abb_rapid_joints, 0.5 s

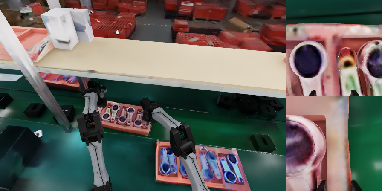R joints 34 143 124 -51 16 37, 493 43 33, 42 -5 -91, -11 -99 0, 30. L joints 21 136 124 -53 12 23, 536 398 93, 45 -5 -89, -9 -100 0, 39. Camera -96 68 871, 70 4 -71, 9 -99 3
T_ROB_R: MoveAbsJ [33.7,143.0,123.8,-51.1,15.9,37.1], vmax, fine, tool0;
T_ROB_R: g_MoveTo 29.6;
T_ROB_L: MoveAbsJ [20.9,135.8,123.5,-53.5,12.0,23.4], vmax, fine, tool0;
T_ROB_L: g_MoveTo 39.2;

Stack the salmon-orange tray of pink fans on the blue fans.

T_ROB_R: MoveAbsJ [33.6,142.9,120.3,-48.0,16.4,36.6], vmax, fine, tool0;
T_ROB_R: g_MoveTo 24.5;
T_ROB_L: g_MoveTo 39.1;
